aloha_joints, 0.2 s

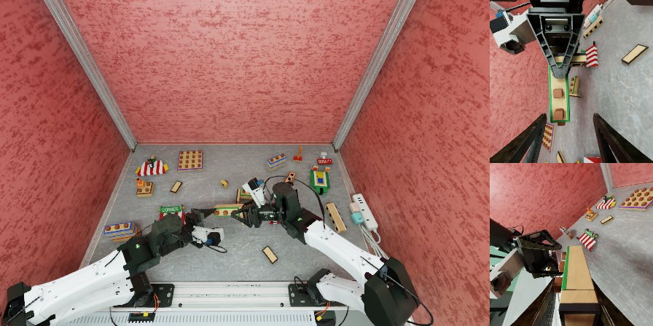R joints 34 66 40 2 -44 20, 215 -18 217, 15 94 -30, 76 -31 -58, 43. L joints -54 47 31 -7 -4 54, 192 57 204, 59 -71 -38, -64 -12 -76, 67. Camera -122 -36 893, 63 -1 -77, -1 -100 1
[-0.951, 0.816, 0.538, -0.121, -0.067, 0.936, 0.72, 0.587, 1.160, 0.700, 0.033, -0.767, 0.342, 0.46]

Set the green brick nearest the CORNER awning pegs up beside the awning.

[-0.947, 0.818, 0.550, -0.057, -0.057, 0.925, 0.71, 0.587, 1.160, 0.700, 0.033, -0.767, 0.342, 0.32]
